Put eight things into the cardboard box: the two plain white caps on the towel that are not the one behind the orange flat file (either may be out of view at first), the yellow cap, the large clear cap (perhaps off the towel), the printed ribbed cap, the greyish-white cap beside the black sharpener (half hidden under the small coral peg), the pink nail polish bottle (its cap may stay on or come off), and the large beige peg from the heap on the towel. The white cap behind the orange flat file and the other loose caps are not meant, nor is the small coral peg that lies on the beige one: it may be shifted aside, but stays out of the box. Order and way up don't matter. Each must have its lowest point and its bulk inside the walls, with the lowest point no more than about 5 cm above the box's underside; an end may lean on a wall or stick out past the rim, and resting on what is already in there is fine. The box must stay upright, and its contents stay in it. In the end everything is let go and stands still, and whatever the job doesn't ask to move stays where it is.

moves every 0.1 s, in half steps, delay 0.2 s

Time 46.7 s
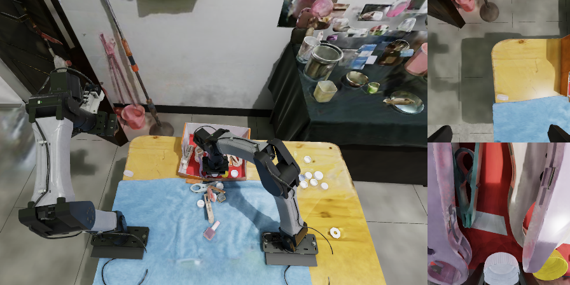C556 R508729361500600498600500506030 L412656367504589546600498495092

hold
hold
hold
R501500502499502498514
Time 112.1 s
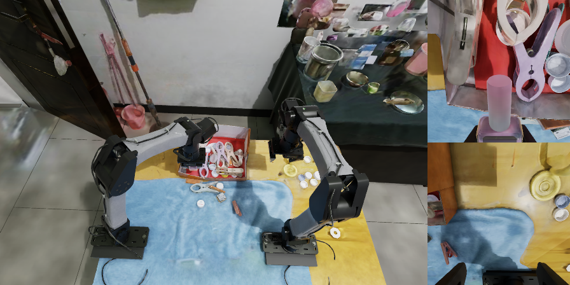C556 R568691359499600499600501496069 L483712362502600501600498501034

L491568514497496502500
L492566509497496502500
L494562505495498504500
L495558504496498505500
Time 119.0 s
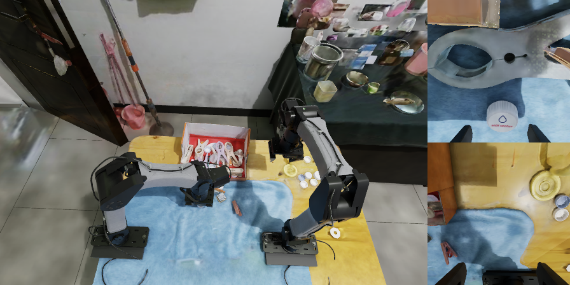C556 R568691359499600499600501496070 L492729328499600499600501493054

L505506506
L504504505
L501502504
L498502504500500500495
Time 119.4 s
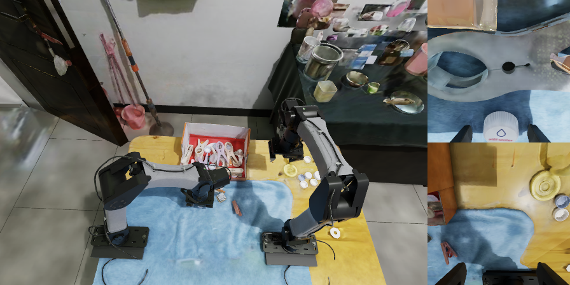C556 R568691359499600499600501496070 L493730329500600499600500493054

L498500504500500500495
L498500504500500500490
L500500503500500500490
L500500503500500500490
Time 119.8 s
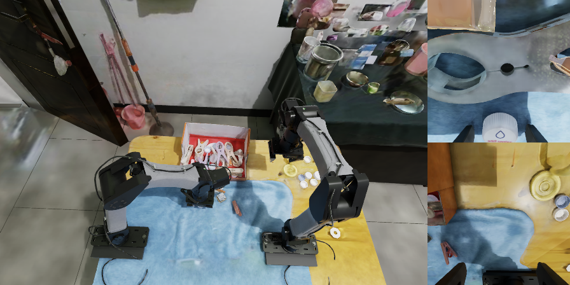C556 R568691359499600499600500496070 L493731329500600499600500493047

L500500503500502500490
L500500503500500500490
L500500500500502500490
L500500500500502500490
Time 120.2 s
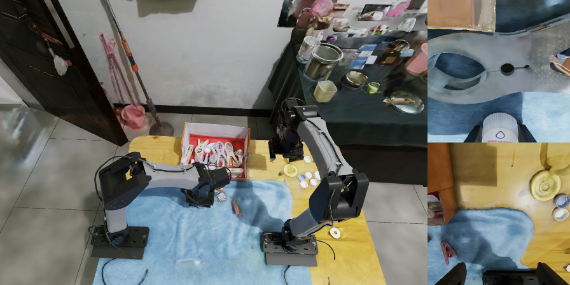C556 R568691359499600499600500496070 L493731329500600499600500493031

L500500500500502500490
L500500500500502500495
L500500500500500500495
L500464500500500500495
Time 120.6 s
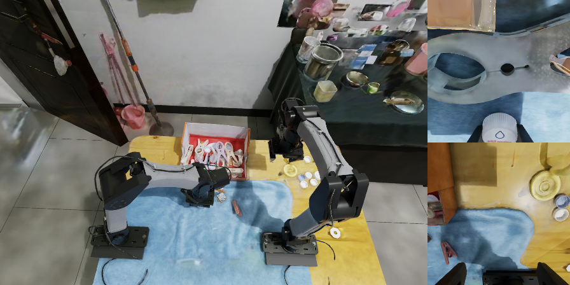C556 R568691359499600499600500496070 L493731329500600499600500493030

L500428500500500500505
L500394500
L504364502
L499386498
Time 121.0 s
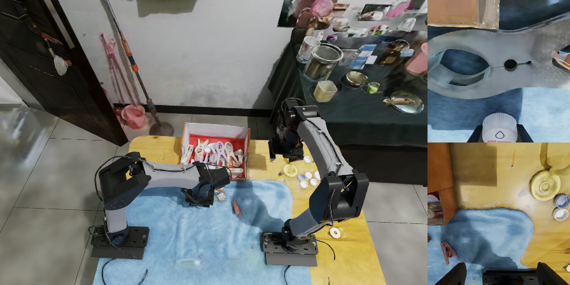C556 R568691359499600499600500496070 L493727329498600498600502493030

L489422496
L481458492
L485470494
L492470496
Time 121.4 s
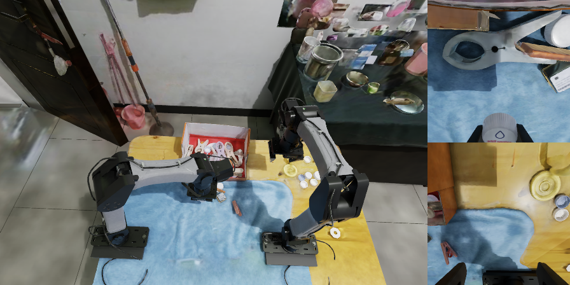C556 R568691359499600499600500496070 L494717329499600499600501493030

L496470498
L500470500
L504474502
L504482502
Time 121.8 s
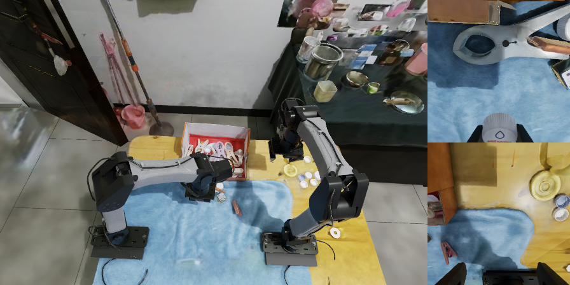C556 R568691359499600499600500496070 L492715329498600498600502493030

L501494502
hold
hold
hold
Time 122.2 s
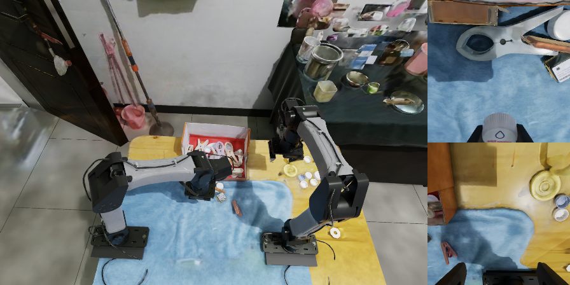C556 R568691359499600499600500496070 L493713329499600499600501493030

L493502528
L485500554
L477500580
L475502586498498501500
L474508582
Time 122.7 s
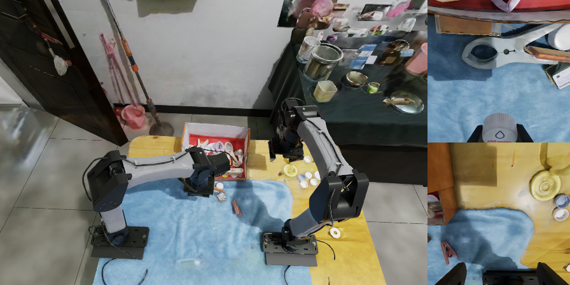C556 R568691359499600499600500496070 L491711338502600500600498496030

L473516580496504505500
L472522579496504508500
L472522579494504509500
L474532572495504506500
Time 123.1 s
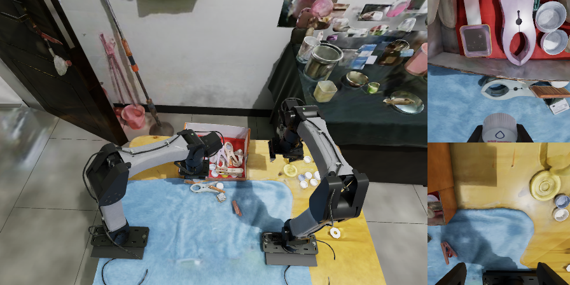C556 R568691359499600499600500496070 L487709350503600501600497497030

L479542561495504506500
L480550547493504508500
L490548543495504504500
L497538532
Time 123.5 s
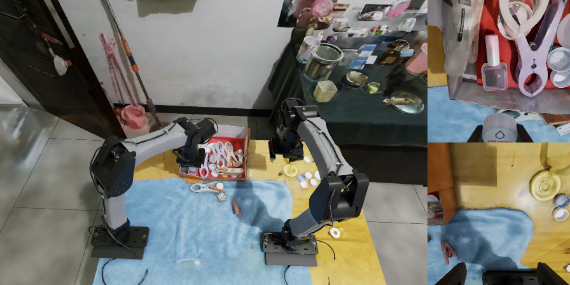C556 R568691359499600499600500496070 L483711361501600500600499498030

L502540519
L510544513
L512550509
L508556504
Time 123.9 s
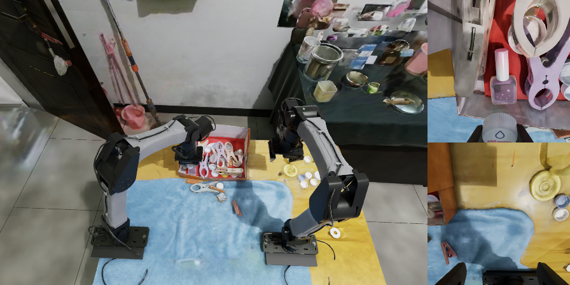C556 R568691359499600499600500496070 L482713363501600500600499497030

L504560499
L502562496494500505500
L502562496494500505500
L502558496495500504500
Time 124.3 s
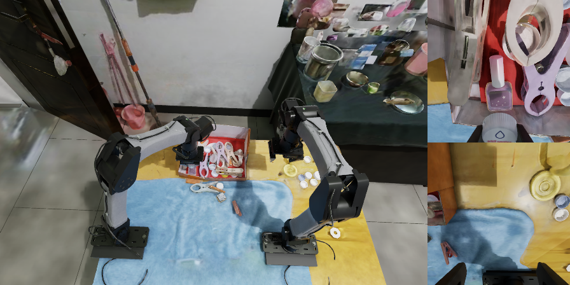C556 R568691359499600499600500496070 L482715364502600501600498496030

L501552494495500504500
L501546494495500504500
L502544496
L499544496495500504500
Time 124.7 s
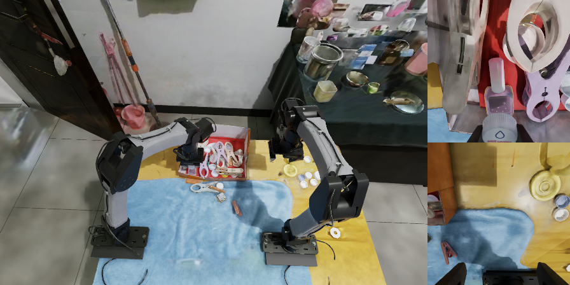C556 R568691359499600499600500496070 L482717364502600501600498496030

L499544496495500504500
L498536494495500504500
L500520497
L503506500
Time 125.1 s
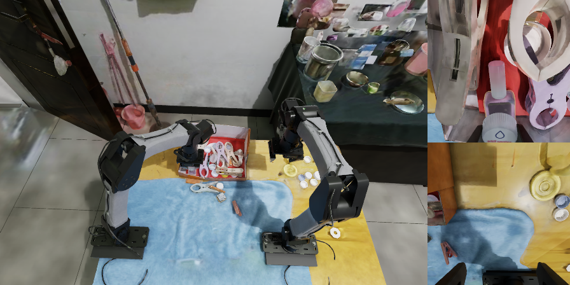C556 R568691359499600499600500496070 L482721364500600499600500496030

hold
hold
hold
hold
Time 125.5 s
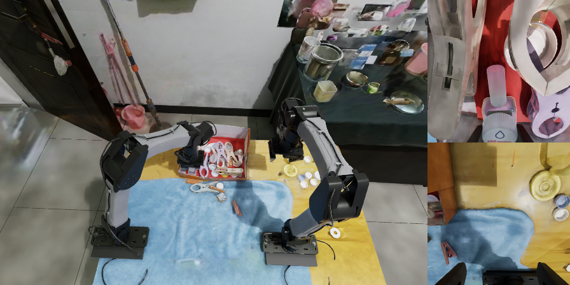C556 R568691359499600499600500496070 L482722364500600499600500496030

L499500498498498501514
L499500498498498501511
L499500498498500501506
hold
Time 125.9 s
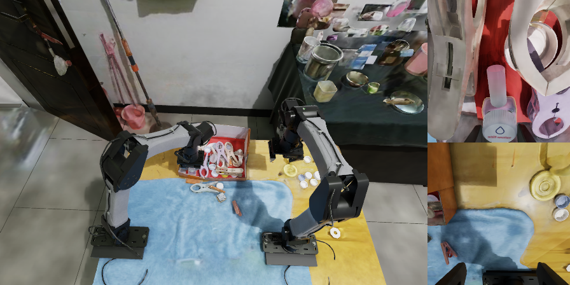C556 R568691359499600499600500496070 L482722364500600499600500496042

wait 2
L499470498
L499442498
L485408484500500500508
L473382468502500499508
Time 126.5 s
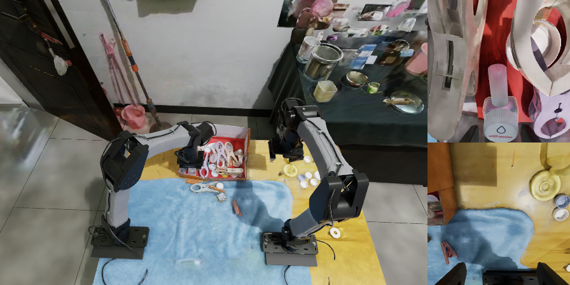C556 R568691359499600499600500496070 L482721364499600498600501496041

L447378440502500499518
L435372424505500496514
L435392424505500496515
L435422424500500500508
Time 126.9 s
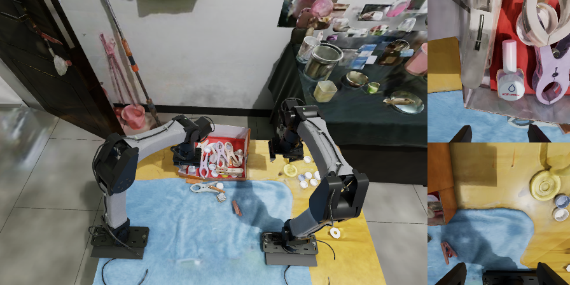C556 R568691359499600499600500496070 L478707359500600499600500497061

L458458447
L475478466
L487486480
L492486483
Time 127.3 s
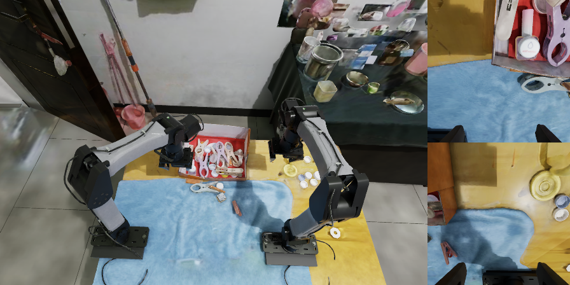C556 R568691359499600499600500496070 L471698352500600499600500497069

L494486485
L494486485
L493486488
L495488494
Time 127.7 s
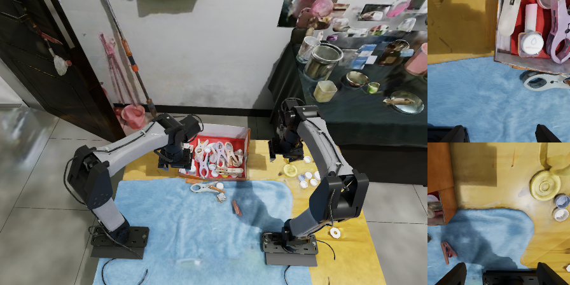C556 R568691359499600499600500496070 L470698351499600498600501496069

L498492497
hold
hold
hold
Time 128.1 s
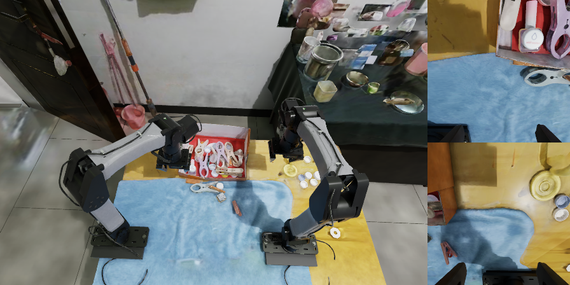C556 R568691359499600499600500496070 L470696350500600499600500497069

hold
hold
hold
hold
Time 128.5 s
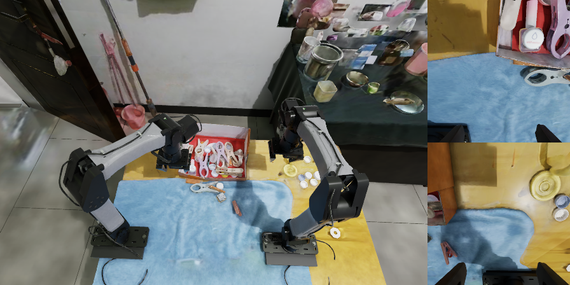C556 R568691359499600499600500496070 L470696350500600499600500497069

hold
hold
hold
hold
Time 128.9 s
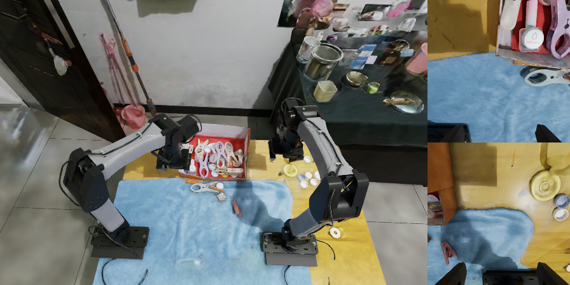C556 R568691359499600499600500496070 L470696350500600499600500497069

hold
hold
hold
hold
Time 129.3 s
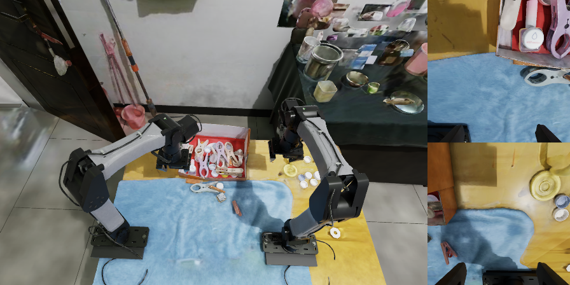C556 R568691359499600499600500496070 L470696350500600499600500497069

done
